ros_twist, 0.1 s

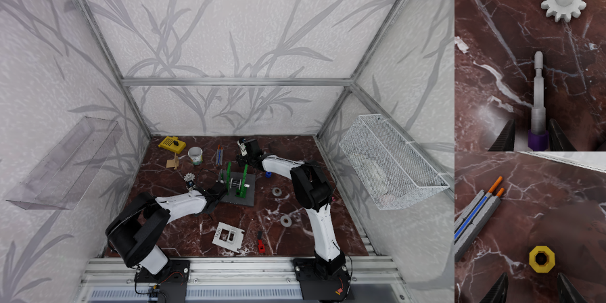R 527 -27 45, 62 33 -71, 41 -91 -6, 52. L 266 197 29, 41 36 -84, 62 -79 -4, 35. Camera -51 61 800, 64 -1 -77, -1 -100 0

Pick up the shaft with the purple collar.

right_twist: {linear: {x: 0.000, y: 0.000, z: 0.000}, angular: {x: 0.00, y: 0.00, z: 0.00}}
right_gripper: {position: 0.053}
left_twist: {linear: {x: 0.000, y: 0.000, z: 0.000}, angular: {x: 0.00, y: 0.00, z: 0.00}}
left_gripper: {position: 0.035}
